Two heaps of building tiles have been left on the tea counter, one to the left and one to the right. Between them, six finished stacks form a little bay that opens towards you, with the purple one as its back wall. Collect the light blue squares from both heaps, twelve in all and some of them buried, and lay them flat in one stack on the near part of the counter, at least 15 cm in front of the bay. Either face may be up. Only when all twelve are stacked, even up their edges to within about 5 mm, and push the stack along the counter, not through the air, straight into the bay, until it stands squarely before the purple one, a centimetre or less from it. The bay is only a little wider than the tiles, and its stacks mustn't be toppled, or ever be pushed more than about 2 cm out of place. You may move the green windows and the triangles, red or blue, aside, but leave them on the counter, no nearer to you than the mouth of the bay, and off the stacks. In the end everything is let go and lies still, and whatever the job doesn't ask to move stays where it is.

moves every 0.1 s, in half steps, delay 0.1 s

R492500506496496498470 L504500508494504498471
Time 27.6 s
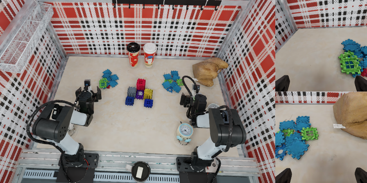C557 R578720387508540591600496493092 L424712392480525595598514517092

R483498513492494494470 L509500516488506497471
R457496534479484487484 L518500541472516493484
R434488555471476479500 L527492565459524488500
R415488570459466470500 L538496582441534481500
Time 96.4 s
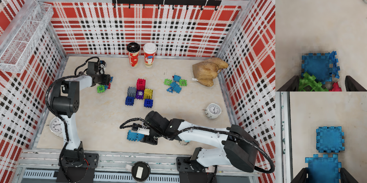C557 R501722320444582508514499599049 L444729422523575562596492474065

R500506502 L491484520506496502500
R502506502 L491486518506498502500
R502506500 L492492510
R500504500 L494498506
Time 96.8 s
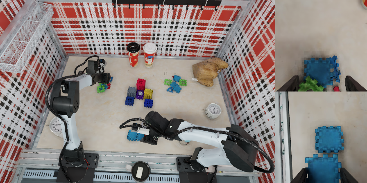C557 R501723320444582509515500599049 L443727424523573564596492475065

L496500502
hold
hold
hold
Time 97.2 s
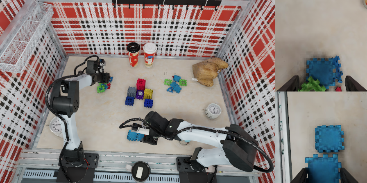C557 R501723320445583509516500599049 L442727425522573564597493475065

hold
hold
hold
R488498505 L502512504
R476498511 L502524510
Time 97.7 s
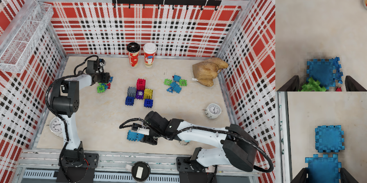C557 R501723320445583509515500599049 L442727425522573565597493475065

R445494523500498498490 L505536512
R418482538 L505540512500500502500
R420492538 L504530510
R443510529504500506490 L504522508
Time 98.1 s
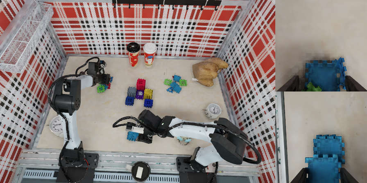C557 R494725323447585507514501599049 L442733426522574564597493475065

R473522513 L506510506
R484520509 L506506504
R488510507 L506506500
R496506504 L506506498
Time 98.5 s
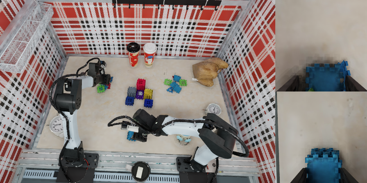C557 R489728325446584507514500599049 L442734428521573565597493476065

R498502504500502500517 L506506496
R500502502500502500517 L506506496
R500504502500502500512 L506508496
L504508496
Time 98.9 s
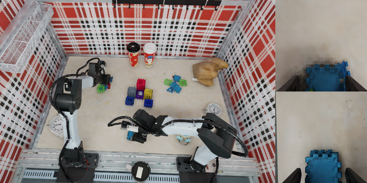C557 R488728326445583508514500599064 L442734428521573565597494476065

L502506496
R502504498 L500504496
R502502498
hold
